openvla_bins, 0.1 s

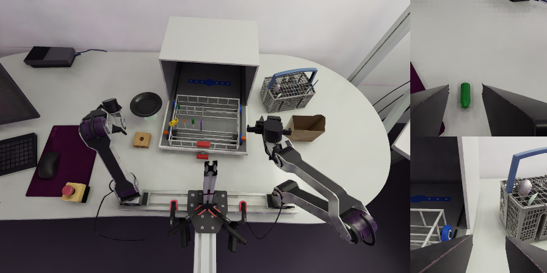R 248 -74 872, 8 -63 77, 100 8 -4, 29. L -506 -97 1034, -72 -16 68, 53 -76 38, 33. Camera 920, 1 -48 -88

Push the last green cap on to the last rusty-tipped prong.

128 128 128 128 128 128 87 130 129 128 135 116 133 97
